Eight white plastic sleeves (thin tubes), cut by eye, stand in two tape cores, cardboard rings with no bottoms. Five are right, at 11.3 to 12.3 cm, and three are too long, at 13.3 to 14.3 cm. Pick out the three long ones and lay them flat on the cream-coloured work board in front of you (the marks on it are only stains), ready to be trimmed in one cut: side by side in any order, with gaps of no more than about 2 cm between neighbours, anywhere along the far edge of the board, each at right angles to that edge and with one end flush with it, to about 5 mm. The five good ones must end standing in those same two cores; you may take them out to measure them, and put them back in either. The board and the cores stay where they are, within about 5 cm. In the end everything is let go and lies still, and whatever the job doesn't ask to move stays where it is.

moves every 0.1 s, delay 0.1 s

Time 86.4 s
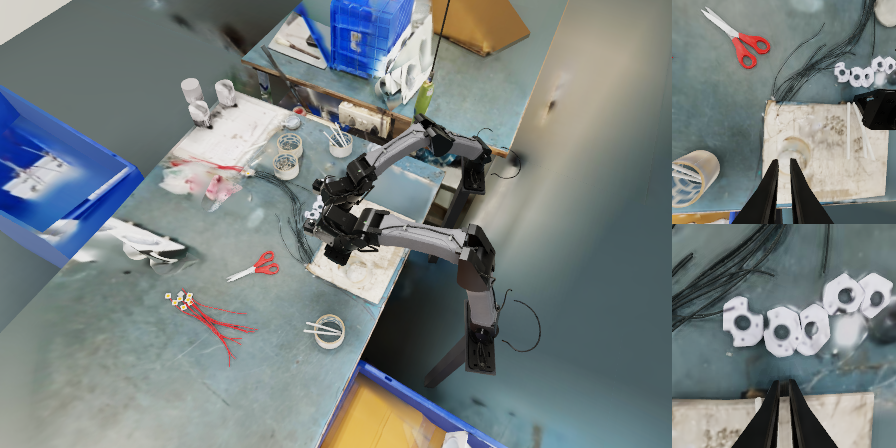C558 R500786446468593519545498589012 L497754389465590526542490590013

R499497501
R498497501
R498498501
R498498502
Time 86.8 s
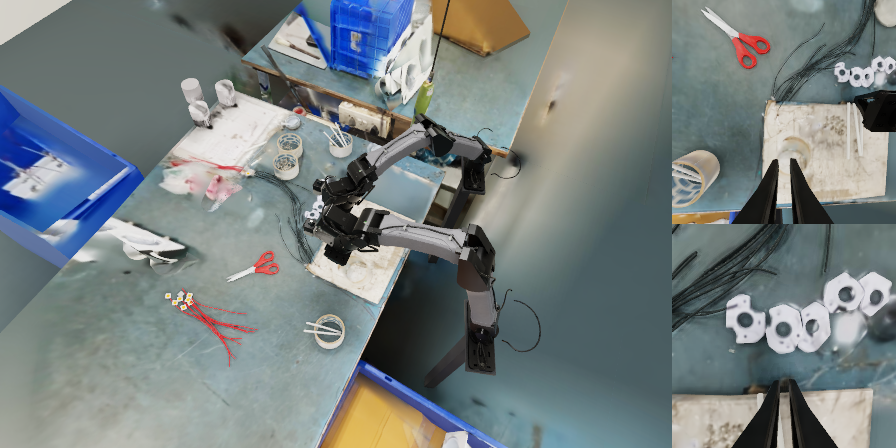C558 R500786445468593519545498589012 L497754389465590526542490590013

R497498501
R497498502
R497498501
R497498501
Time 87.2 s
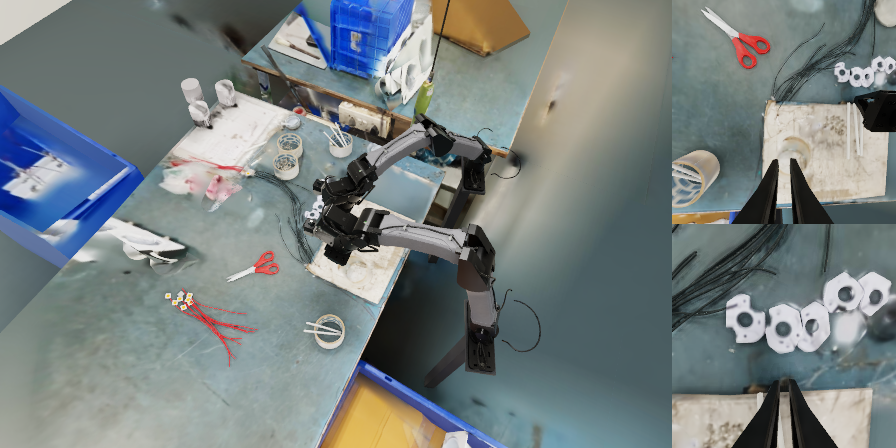C558 R500786445468593519545498589012 L497754389465590526542490590013

R497498501
R497498501
R497498501
R497498501
R497498501
R497498501
R497498501
R497498501
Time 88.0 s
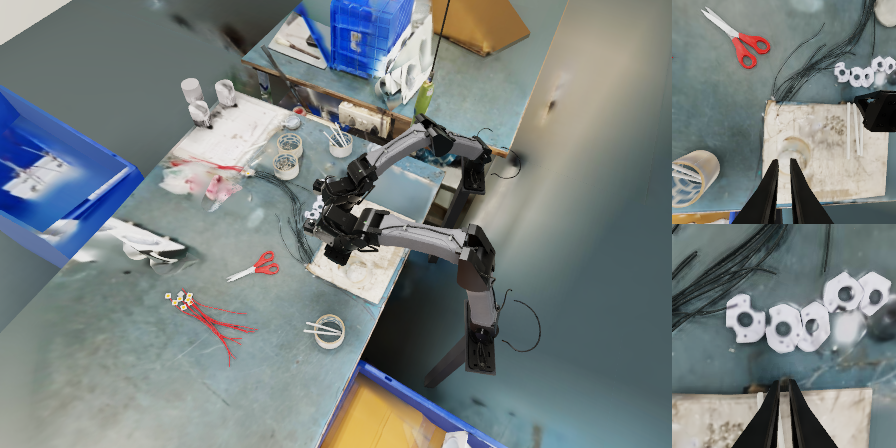C558 R500786445468593519545498589012 L497754389465590526542490590013

R497499502
R498499502
R498499502
R498490500499500502500
R497481498498500504500
R504476493498500503500
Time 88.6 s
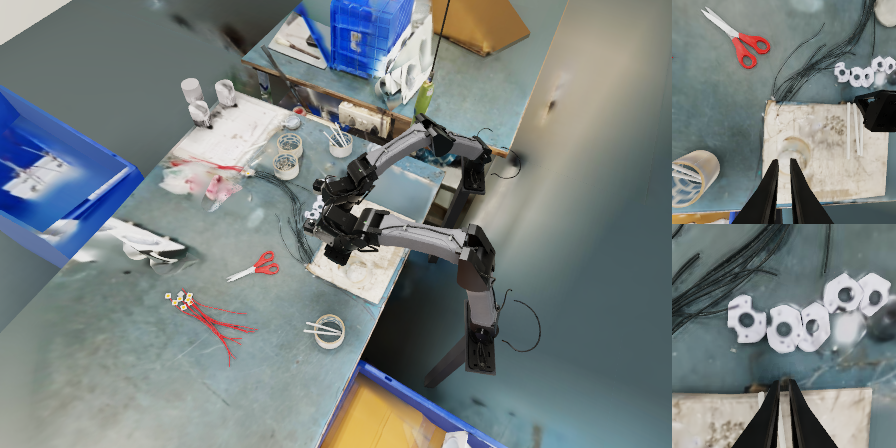C558 R500784445467593518545499589012 L497754389465590526542490590013

R511475488498499503500
R514486487
R513499491
R512513497
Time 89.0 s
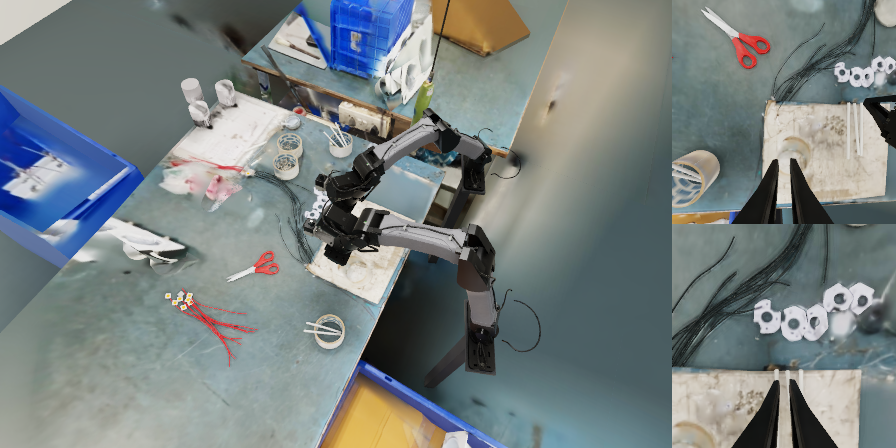C558 R502775440462592515543504590012 L497754389465590526542490590013

R509520501501501497500
R507519501
R506516498
R503512497
